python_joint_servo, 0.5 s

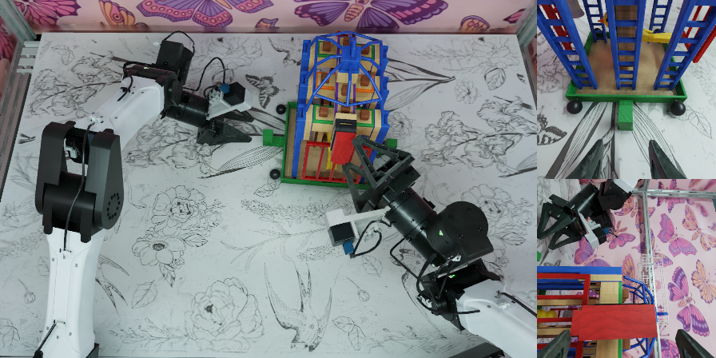R joints 20 70 17 56 -19 -91, 316 -127 230, 77 64 5, -5 -1 100, 92. L joints -13 143 112 -44 59 74, 467 47 55, -7 -86 -50, -100 8 0, 43. Camera 3 2 866, 40 0 -92, 0 -100 0
right.servo_j([0.353, 1.221, 0.292, 0.979, -0.334, -1.594])
right.gripper.move(0.092)
left.servo_j([-0.225, 2.501, 1.950, -0.766, 1.030, 1.287])
left.gripper.move(0.043)

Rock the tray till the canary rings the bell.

right.servo_j([0.372, 0.776, 0.206, 0.521, -0.266, -1.341])
right.gripper.move(0.088)
left.servo_j([-0.241, 2.527, 1.977, -0.759, 1.030, 1.272])
left.gripper.move(0.044)
